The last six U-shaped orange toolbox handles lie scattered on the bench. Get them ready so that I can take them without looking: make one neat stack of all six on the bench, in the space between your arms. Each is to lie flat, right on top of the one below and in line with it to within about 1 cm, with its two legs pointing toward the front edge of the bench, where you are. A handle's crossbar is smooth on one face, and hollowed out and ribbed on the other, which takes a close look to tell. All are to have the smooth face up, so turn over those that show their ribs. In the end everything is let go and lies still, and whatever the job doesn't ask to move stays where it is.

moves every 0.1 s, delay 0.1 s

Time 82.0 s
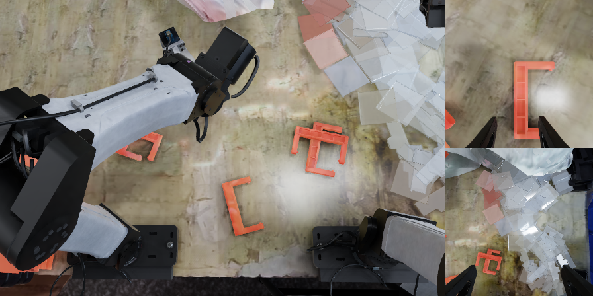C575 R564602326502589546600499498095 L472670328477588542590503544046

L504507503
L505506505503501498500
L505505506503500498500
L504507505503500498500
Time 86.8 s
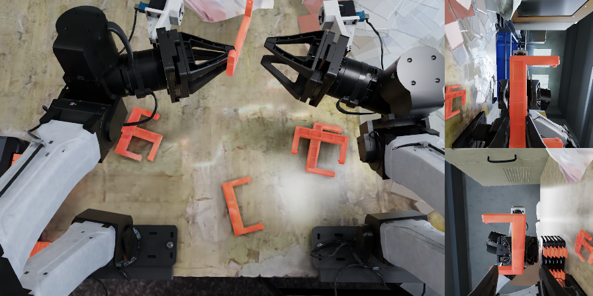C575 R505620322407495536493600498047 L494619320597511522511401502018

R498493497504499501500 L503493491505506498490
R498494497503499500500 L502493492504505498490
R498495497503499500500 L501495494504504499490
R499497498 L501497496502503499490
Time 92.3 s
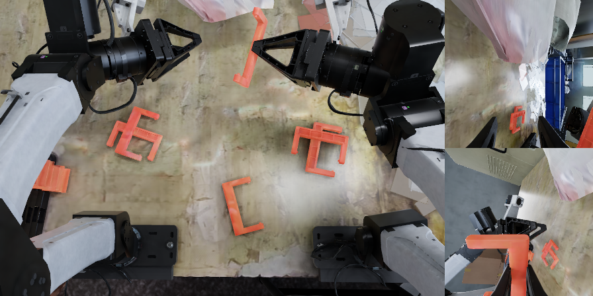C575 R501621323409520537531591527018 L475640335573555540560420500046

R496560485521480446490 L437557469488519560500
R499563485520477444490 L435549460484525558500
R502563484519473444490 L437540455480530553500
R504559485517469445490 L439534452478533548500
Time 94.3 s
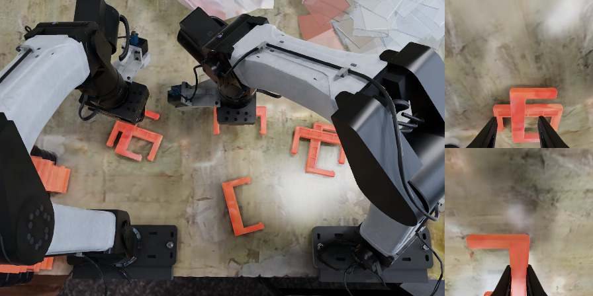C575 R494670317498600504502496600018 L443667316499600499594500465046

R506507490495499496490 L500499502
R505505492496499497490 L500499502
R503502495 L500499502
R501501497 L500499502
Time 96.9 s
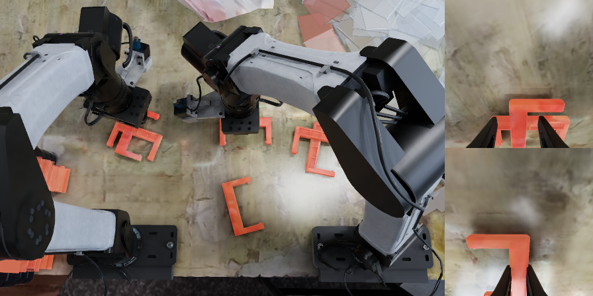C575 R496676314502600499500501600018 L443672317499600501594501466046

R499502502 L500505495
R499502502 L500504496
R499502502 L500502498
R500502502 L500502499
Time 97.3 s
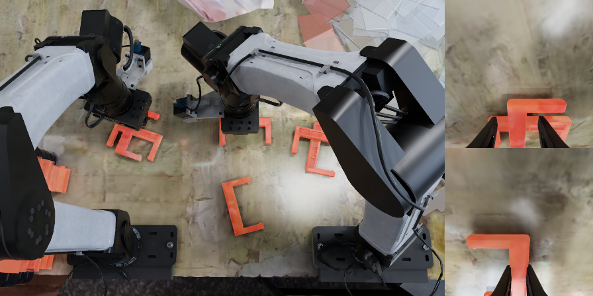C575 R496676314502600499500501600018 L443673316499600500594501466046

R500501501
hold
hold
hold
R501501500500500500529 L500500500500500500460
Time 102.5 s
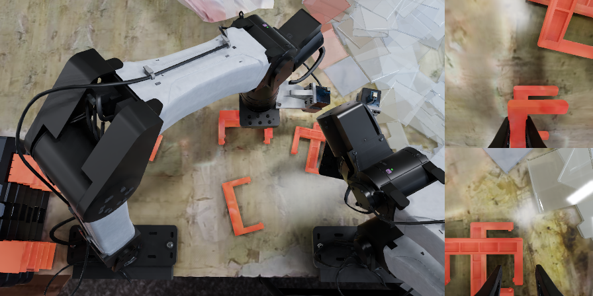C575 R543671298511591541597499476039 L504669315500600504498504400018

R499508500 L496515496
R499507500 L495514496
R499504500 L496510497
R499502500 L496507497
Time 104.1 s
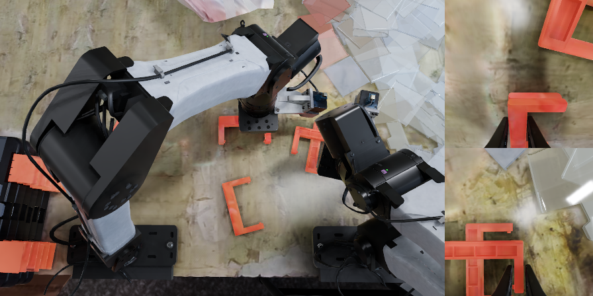C575 R543673298511591541597499476013 L503673314499600503500503400034

R500500499499499500492
R500500499499499500492
R500500499499499500492
R499499499 L500496500
R499498499 L500492500
R499491499 L500480500500499498500
R499483499 L499469500501498497500
R494468500499500507492 L497452500504491486500
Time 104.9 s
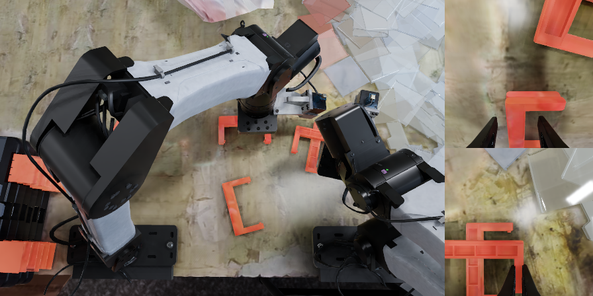C575 R543673298511591540597499476009 L503673313498600502499502400045

R487455502499501514492 L496438500508484476500
R474446504495503529492 L491433499508475463500
R462445501490502541492 L492438498507470455500
R452448498485502551492 L494446498503469449500
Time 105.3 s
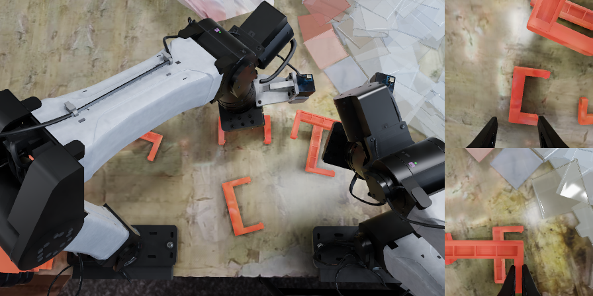C575 R540659301498591542594515471009 L498657312518598510516507402045

R443451495481499557492 L500447500501470445500
R437450495477497560492 L503443503498473442500
R434444496476496562492 L505438503496476439500
R432438496474496562492 L505435502494481437500
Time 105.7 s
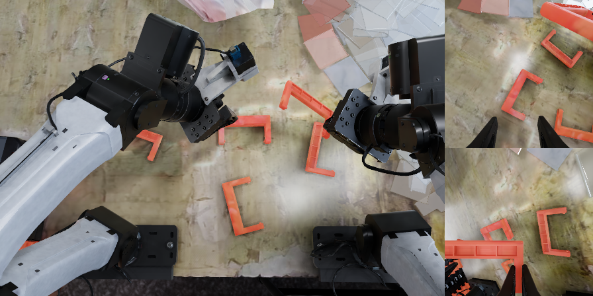C575 R529646303457586527575551459009 L490646311556580524550491414045

R433434496471496562492 L503432499493485436500
R437434495472496556492 L503431497492491438500
R442436495472495551492 L502429496493496440500
R455448494480496538492 L506435496496501449500
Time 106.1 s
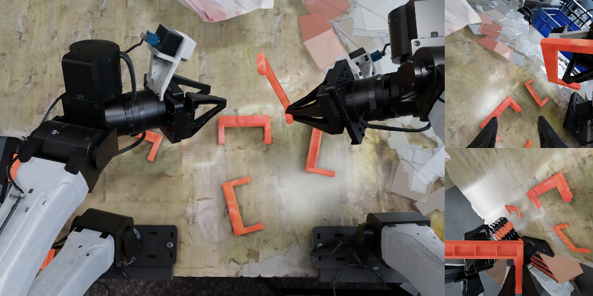C575 R512633304418557506543568441009 L487634311584542536554451432045

R466458495487497528492 L507440496499504459500
R479469498493498518492 L510447498503505471500
R486478497496498512492 L510454500506504480500
R491484496498498509492 L509464500507503487500
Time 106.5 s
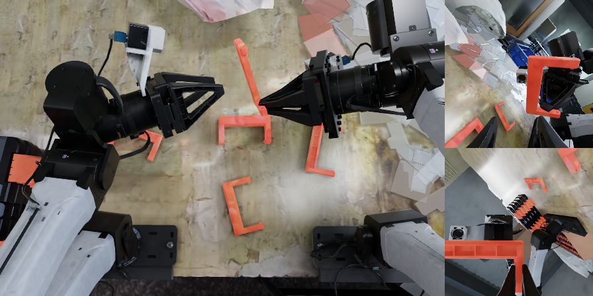C575 R503625303407538499529568433009 L488625312593511536533427439045

R494486496499498508492 L508473498507503492500
R495488495500498507492 L505479498507502495500
R495489495500498506492 L502483498507501497500
R496489495500497506492 L501486499507501498500
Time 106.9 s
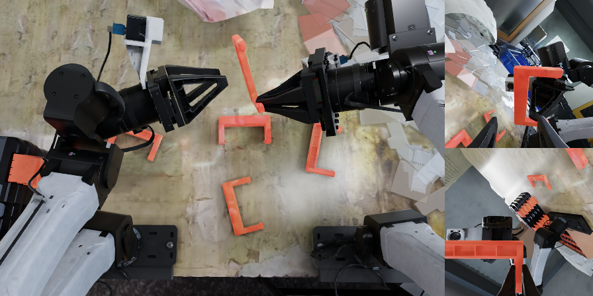C575 R502624304407536499526568432009 L490620312594504534526426439045

R496490495500497505492 L501487498506501498500
R497494497500498504492 L501488498506501499500
R498496498 L501489498505501499500
R500498499 L501491498504501499500
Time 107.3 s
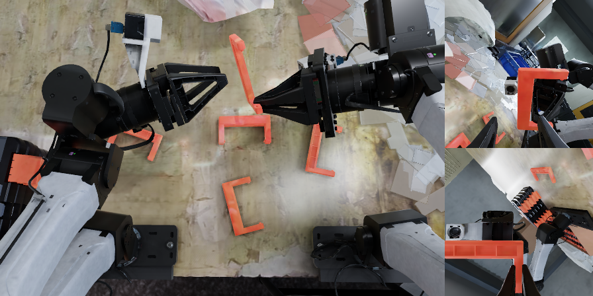C575 R501622303405531497525569432009 L490619312594503534525427437045

R500499500 L501493498504500499500
L501495499
L500497499
hold
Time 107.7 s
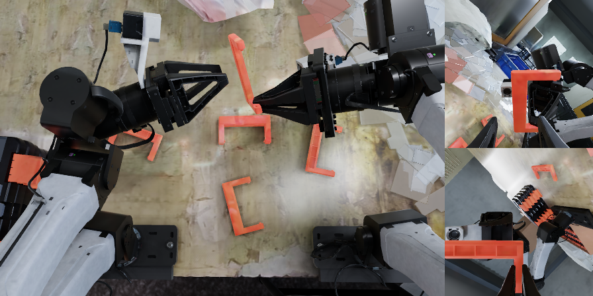C575 R501621303405530497524569432009 L490617312594500534524429434045

hold
L500502501
L500502501
L500502501
L500502501
L500502501
L500502501
L500502501
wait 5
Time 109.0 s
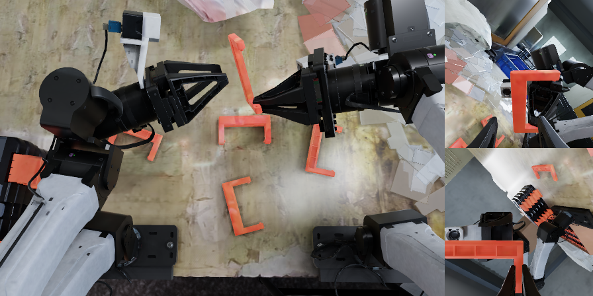C575 R501621302405530497524570432009 L490617312594500534524429434045

hold
L503501500
L505501499
L509501500
L510501502
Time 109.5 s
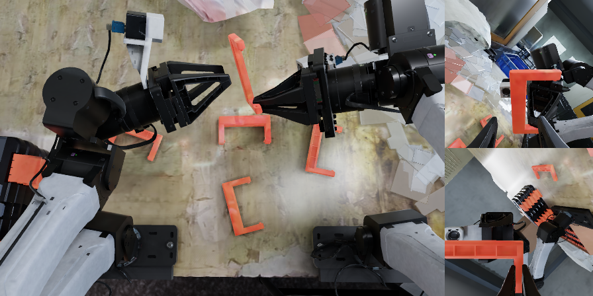C575 R501621302405530497524570432009 L492617311594501533524429434045

L509501504499499500500
L507499505
L506496506
L507493506503499499500
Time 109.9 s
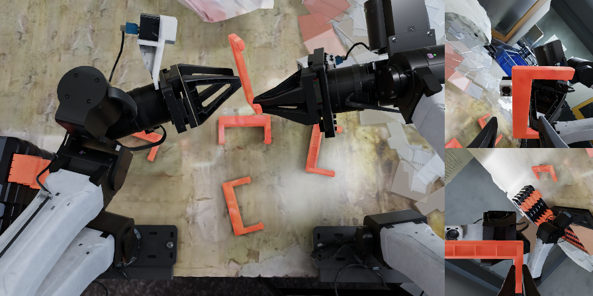C575 R501621303405531497524569432009 L495619311594503533524427436045

L508491506504499499500
L505489505505499499500
L502486504505499498500
L500485504506499498500
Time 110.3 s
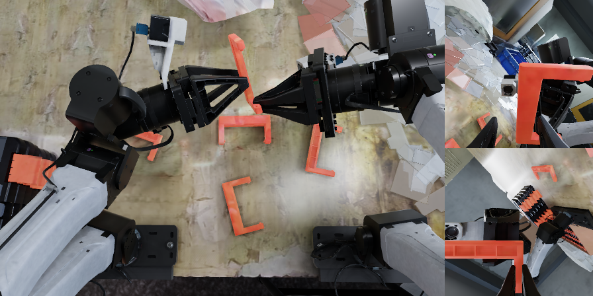C575 R501621303405531497524569432009 L497621312594504533525425438045

L500486504505499498500
L500486503505500498500
L500487503505500499500
L500489502505500499500
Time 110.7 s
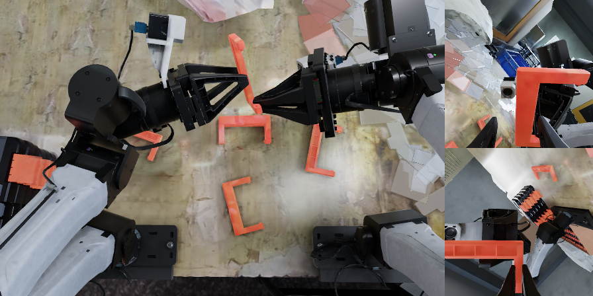C575 R501621303405531497524570432009 L497620312594503533524426437045

L500493501503500499500
L500497500
hold
hold
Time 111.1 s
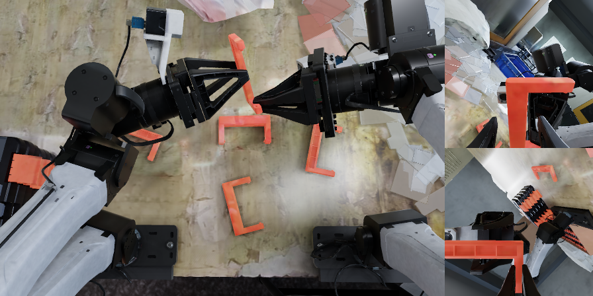C575 R501621303405531497524570432009 L497617313594501533524428435045

hold
hold
L500501500500500500460
L500501500500500500460
L500501500500500500475
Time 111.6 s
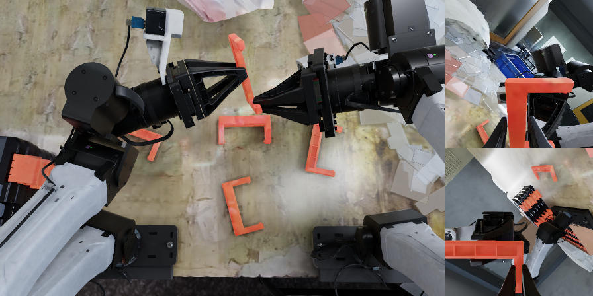C575 R501621303405531497524570432009 L497617313594500534524428435021

L500501500500500500483
L500501500500500500483
L500501500500500500483
R500501500500500500530
R500500500500500500530
R500500500500500500522
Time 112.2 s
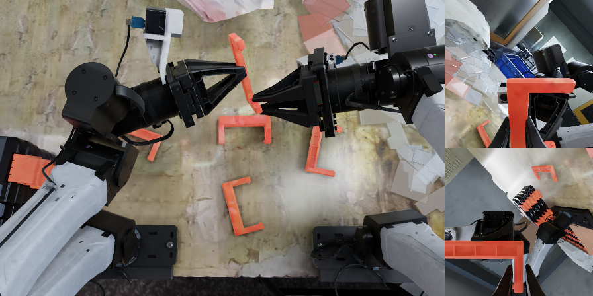C575 R501621303405531497524570432026 L497617313594500534524428435018

hold
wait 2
R504500501 L498501498
R507500502 L496501498
R516501506501500499500 L492502498499500502490
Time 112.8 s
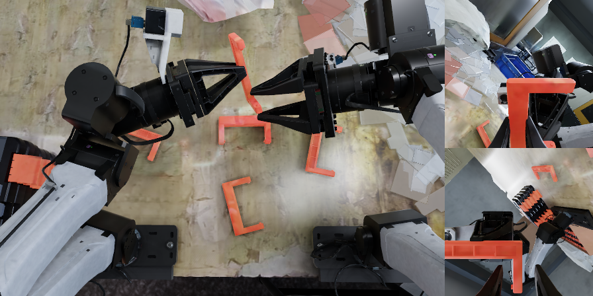C575 R501621302405531497525570433037 L497617313594500534524428434018

R523502509502499498500 L488503498
R533508512512497492500 L494513511499497511490
R539513509522493486500 L503522523499496519490
R543518508533489477500 L515539533500497535490
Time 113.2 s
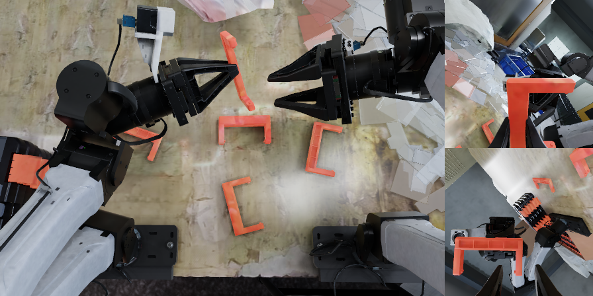C575 R509622308406535501527573438037 L495618315593504536528430435018

R545522507540485470500 L521556537500498547490
R549524508541481464500 L519571524501504556490
R554524511541479461500 L511581510502509561490
R561520512539477457500 L499579494503516563490
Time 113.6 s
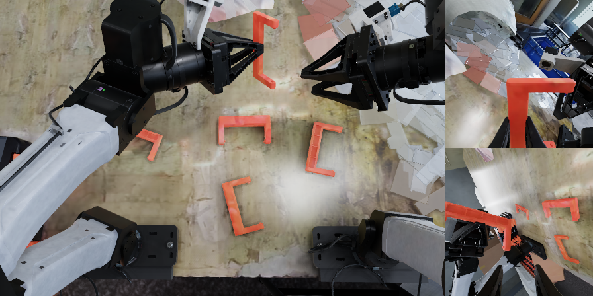C575 R522627313419558510554580472037 L504628327585538536552448432018

R565517512537476454500 L491573484503522563490
R572511510532474451500 L482562476502528560490
R577506509529473449500 L476554472501533558490
R577501507522474450500 L470548467499537556490
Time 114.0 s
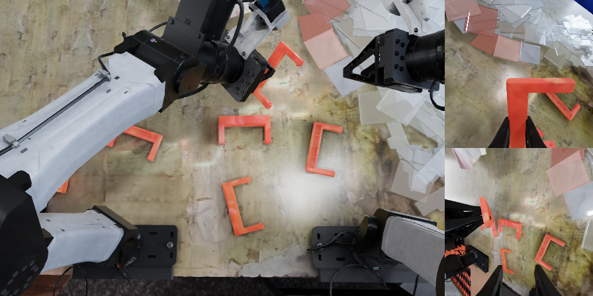C575 R541631317447582522585551512037 L508646326559577525555485418018

R573498502516475452500 L467544465497540554490
R554497500510481464500 L465540466495540550490
R538498499505486475500 L463536468494538545490
R522499498502492485500 L467527475494529534490
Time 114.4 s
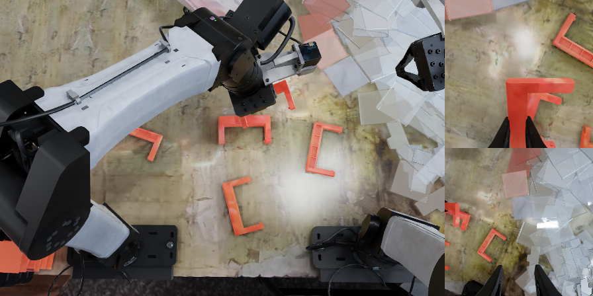C575 R559630319479593530593510536037 L505659319523597511523506403018

R513499499501495492500 L472520481494520524490
R508499499500498495500 L479510487495511515490
R506498500 L485504490496506510490
R505498500 L489501490496504507490
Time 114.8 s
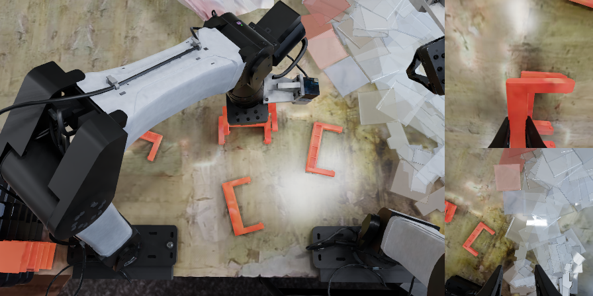C575 R563631318485594529591502542037 L500665316505600508503507400018

R504498500 L490501490496503506490
R503499500 L491501490495502506490
R502500499 L491501490495502505490
L492501491496501505490
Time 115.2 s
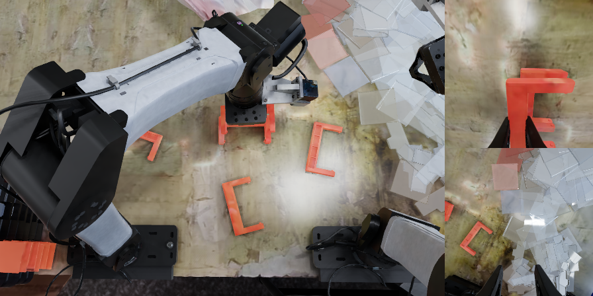C575 R563630318486595530591500542037 L499665316503600507501507400018

L494502492497501504490
L496501494498500503490
L498501497
hold
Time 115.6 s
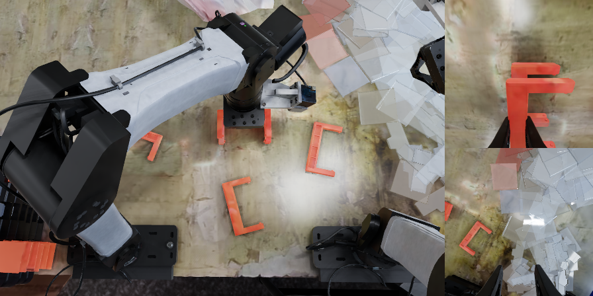C575 R564630318487595530591500542037 L497665314499600504499504400018

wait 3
L501502501
L501505501
L501508500
L501510500
L501512500
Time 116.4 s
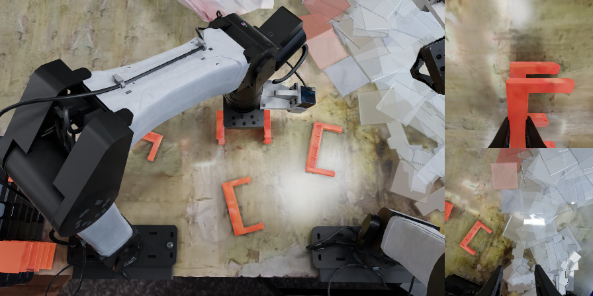C575 R564630318487595529591500542037 L497666314498600504499504400018

L500514499500499499490
L499514498
L499512498
L499509498
